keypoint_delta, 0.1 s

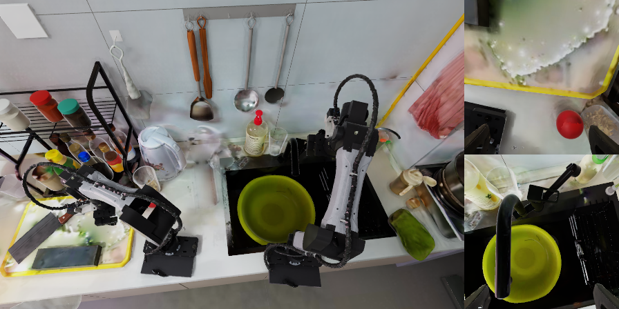R 302 629 444, 5 87 49, 100 0 -10, 93. L -416 811 299, -8 100 1, -22 -2 97, 89. Camera 957, 1 83 56, 100 -1 0

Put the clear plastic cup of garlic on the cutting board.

R500500500 L534481520493495509516503507
